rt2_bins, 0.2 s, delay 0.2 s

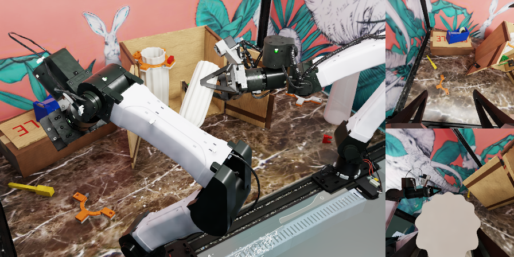R 206 42 288, 35 94 -2, 65 -26 -72, 57. L 215 350 292, 74 -1 -67, 13 -98 16, 86. Camera -474 480 797, 67 -40 -62, -51 -86 0

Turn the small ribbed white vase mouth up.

0 138 125 134 140 139 121 147 127 117 135 118 115 127 29
